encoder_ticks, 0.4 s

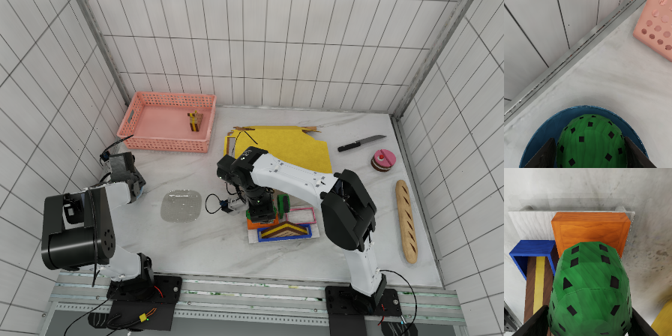R joints 55 118 99 -81 10 -42, 222 -27 91, 4 -24 -97, 99 15 0, 63. L joints 16 84 32 4 -19 -22, 319 450 53, 51 49 -71, 70 -72 1, 63. Camera -145 0 856, 56 3 -83, 5 -100 1
2679,3387,3170,1130,2161,1575,63,2227,3006,2413,2094,1836,1798,63

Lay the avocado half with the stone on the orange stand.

2679,3391,3174,1124,2163,1577,22,2226,3014,2415,2092,1823,1797,22
